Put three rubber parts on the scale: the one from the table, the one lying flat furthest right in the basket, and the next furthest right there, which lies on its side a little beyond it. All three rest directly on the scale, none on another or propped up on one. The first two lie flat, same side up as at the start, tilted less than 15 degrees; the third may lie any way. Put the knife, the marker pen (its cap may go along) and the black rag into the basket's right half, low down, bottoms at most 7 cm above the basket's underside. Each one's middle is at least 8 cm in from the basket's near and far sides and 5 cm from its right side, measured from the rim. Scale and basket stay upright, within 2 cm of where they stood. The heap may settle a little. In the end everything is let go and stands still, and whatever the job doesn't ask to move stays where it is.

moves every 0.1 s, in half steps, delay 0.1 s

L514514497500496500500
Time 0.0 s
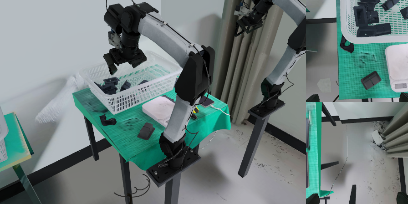C535 R612598539473588539583501555092 L466598437474588540582498558092

L528530495499494499500
L553562485497482500500
L568582478497470500500
L577610470494454497500
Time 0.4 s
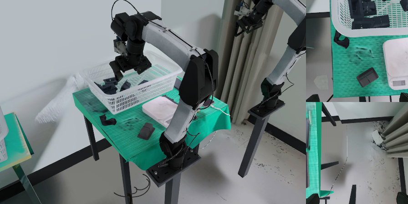C535 R612598539473588539583501555092 L476610437477591536581497559092

L571624467492440497500
L560636467490430496500
L549638470494424497500
L530630476499428499500
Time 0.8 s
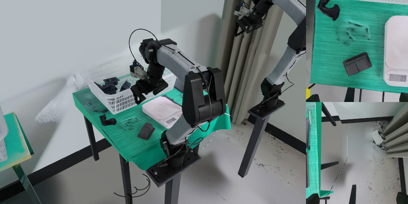C535 R612598539473588539583501555092 L491635433475595521567501574092

L520620483501436501500
L503584492503452503500
L492560494503464503500
L486526500504476504500
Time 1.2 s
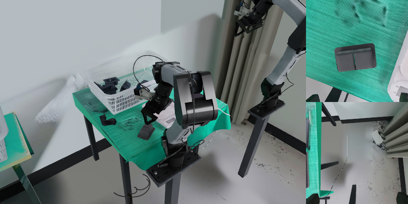C535 R612598539473588539583501555092 L494653431473595514547501588092

L489508500503486506500
L490498501503492506500
L490498501503494506500
L490498501501496504500
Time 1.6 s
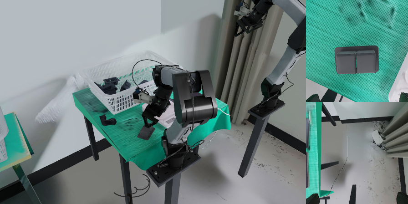C535 R612598539473588539583501555092 L494654431472595513543501590092

L490498501501496504500
L493498501
L496498501
hold
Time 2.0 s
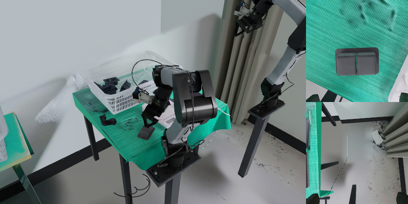C535 R612598539473588539583501555092 L493654431471595513542501591092

hold
hold
hold
L496516501
L490532501
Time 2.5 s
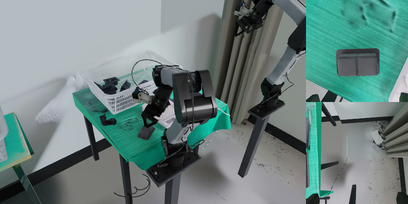C535 R612598539473588539583501555092 L493654432470594514542500591092

L486552497
L483564494496500499500
L483566497496502499500
L484564498493504498500
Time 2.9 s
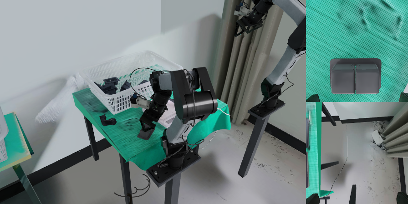C535 R612598539473588539583501555092 L489664433468594515539499592092

L489550500494506497500
L493538498494506497500
L499520496496506496500
L501512496496506496500
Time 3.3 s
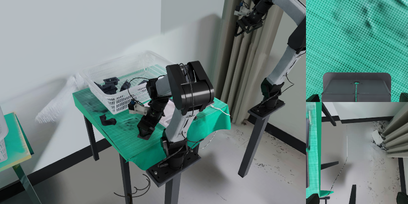C535 R612598539473588539583501555092 L487670433468594513539501592092

L503506497499504496500
L504504499499504496500
L506504497
L504504499
L504504499
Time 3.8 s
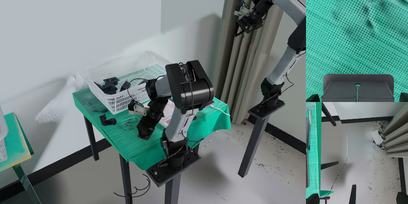C535 R612598539473588539583501555092 L487671433468594513540501592092

L504502499
hold
hold
hold
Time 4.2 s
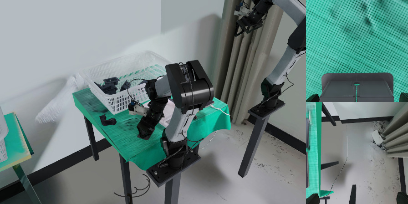C535 R612598539473588539583501555092 L487671433470594513541500591092

hold
L501500499500500500460
L499500499500500500460
L500500500500500500460
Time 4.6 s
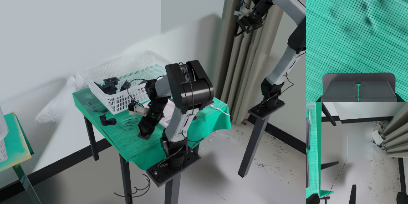C535 R612598539473588539583501555092 L487671433470594513541501591068

L499498501500500500460
L497494506501500501460
L496490510504500501460
L496462515508500503490
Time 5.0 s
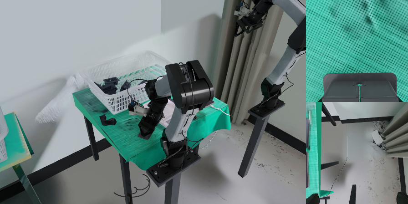C535 R612598539473588539583501555092 L487671433470595513541501591066

L494438523510502504490
L502402542513514504490
L512380564514526506490
L538396591513542504490
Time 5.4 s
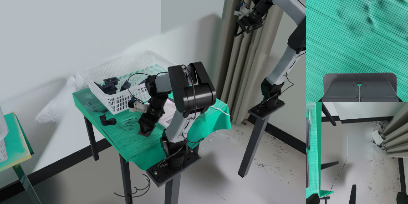C535 R612598539473588539583501555092 L488664433471595512543502590066

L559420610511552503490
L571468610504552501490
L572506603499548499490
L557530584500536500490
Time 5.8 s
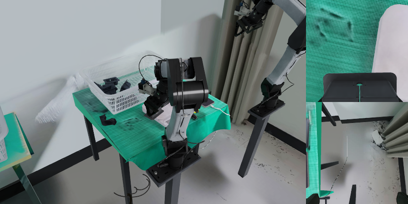C535 R612598539473588539583501555092 L499656449476595521568502573066

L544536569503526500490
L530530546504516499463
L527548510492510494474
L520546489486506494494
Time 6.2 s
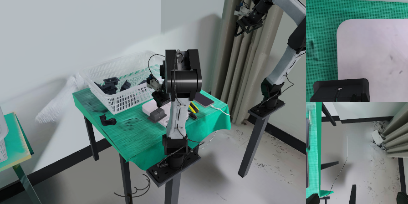C535 R612598539473588539583501555092 L502658460475592530574499567003

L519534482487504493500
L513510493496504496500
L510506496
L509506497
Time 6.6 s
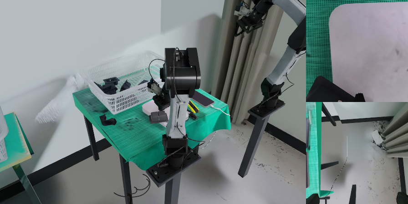C535 R612598539473588539583501555092 L504663459478594525575500566000

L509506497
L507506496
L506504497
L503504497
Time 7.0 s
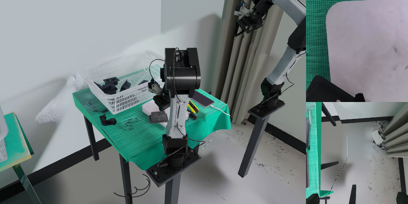C535 R612598539473588539583501555092 L504663459479594525576500565000

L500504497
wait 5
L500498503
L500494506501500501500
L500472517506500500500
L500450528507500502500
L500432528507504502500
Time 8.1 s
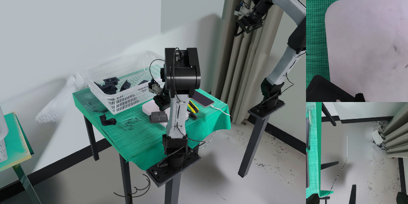C535 R612598539473588539583501555092 L505662457479595522576502565000

L498416535511510500500
L496418513514534500500
L492420489517556500500
L489434463517574500500
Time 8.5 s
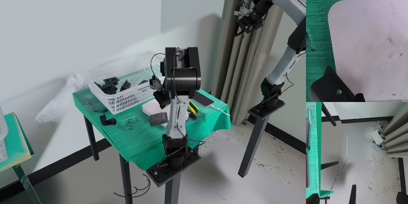C535 R612598539473588539583501555092 L504654456483596524584502555000

L491464439510586502500
L497484445504574501500
L502486462506560500500
L504482487508540500500
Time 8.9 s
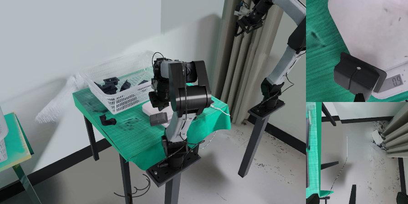C535 R612598539473588539583501555092 L502652445493596528597500524000

L503480500510524502500
L501480507510512502500
L500480508510504502500
L497480508510500502500
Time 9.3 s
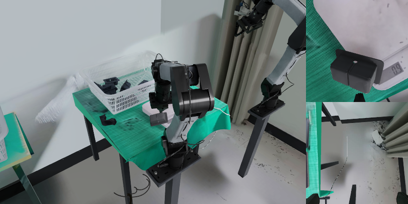C535 R612598539473588539583501555092 L503653444496596528599500514000

L497480508511500500500
L497482508508500500500
L497488506
L497492506
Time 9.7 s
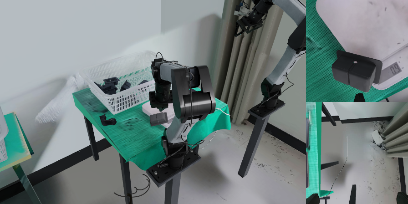C535 R612598539473588539583501555092 L503651444496595531599500513000

L497492506
L498492507
L498494507
L497494506
L497494506
L499494504
L500494506
L500494506
L499496504
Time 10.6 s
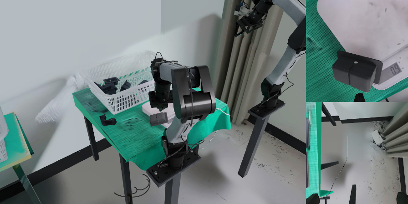C535 R612598539473588539583501555092 L503650444496595532599500514000

hold
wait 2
L493502493509502494540
L485506484514504489540
L482518470524512476540
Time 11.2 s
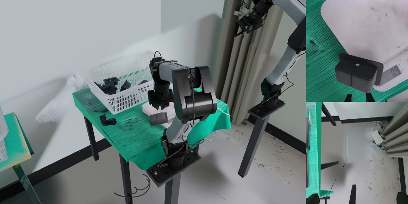C535 R612598539473588539583501555092 L501649445496593536599498515028

L489538457529522466540
L503546463537530458540
L519542476547538454523
L533542496546540458508
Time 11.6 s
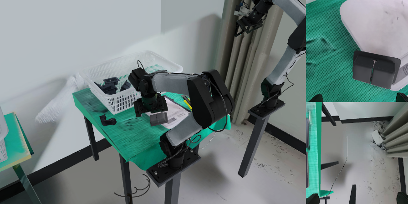C535 R612598539473588539583501555092 L492653439511584554597479513090

L542544512543538464500
L551542523530530474500
L553542526517518480500
L552544525506510483500
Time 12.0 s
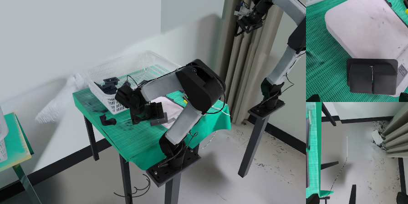C535 R612598539473588539583501555092 L493658444525571566596471494091

L553550518497504480500
L547550505490500479500
L541544496489496480500
L533536491489496483500
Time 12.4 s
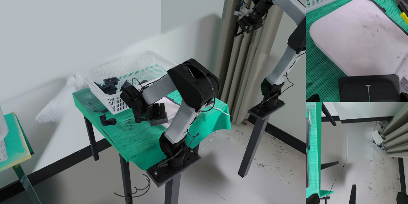C535 R612598539473588539583501555092 L497661449528568568595470490091

L527532485487496484500
L524532482489498486500
L523530481489498489500
L523528481489500489500
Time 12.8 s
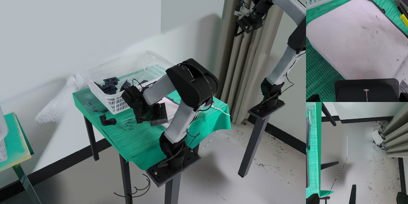C535 R612598539473588539583501555092 L498662449529567568594468491091

L523528481489500489500
L519522485492500491500
L513514490494500494500
L507506496
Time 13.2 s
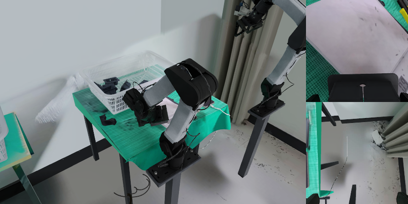C535 R612598539473588539583501555092 L500665447532569565593464492091

L503504497
hold
hold
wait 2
L500500500500500500460
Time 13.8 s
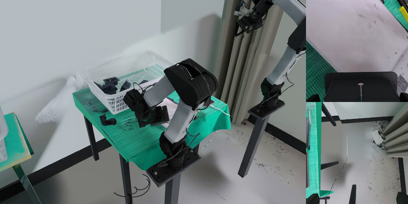C535 R612598539473588539583501555092 L501665447532569565593464493091

L500500500500500500460
L500500500500500500460
L500498500500500500460
L497494503501500501460
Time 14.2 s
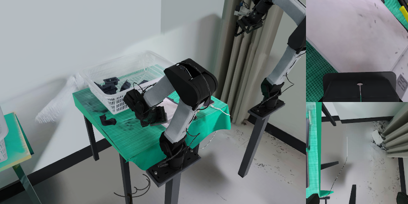C535 R612598539473588539583501555092 L501665447532569565593464493066

L493490507504500504460
L490464513504496507490
L488438520504492513490
L490430530490472521490
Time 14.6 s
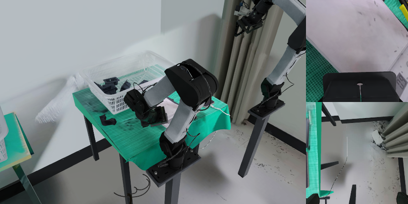C535 R612598539473588539583501555092 L502665446532570563593463494066

L487430541478454529490
L487454538461434526490
L475472535452420525490
L466484536449410525490
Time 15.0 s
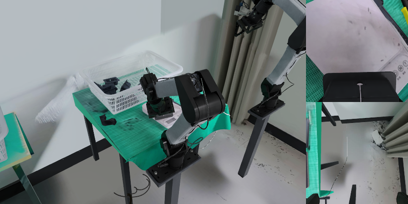C535 R612598539473588539583501555092 L507658450515585550596476513066

L463492539452408525490
L467502543460412522490
L474508548467420521490
L477510542484442515490
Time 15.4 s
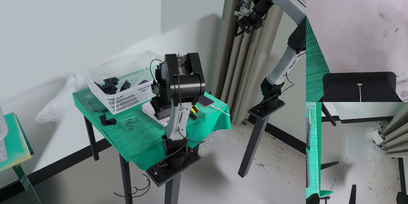C535 R612598539473588539583501555092 L507662452495597522588493547066

L478506538501462513490
L478498529510476510490
L480498528508484511490
L480498525507488510490
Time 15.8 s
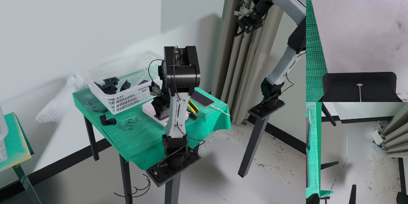C535 R612598539473588539583501555092 L508664454490598515579499562066

L480496522505492511490
L480496522505492511490
L480496522505492511490
L480496522505494511490
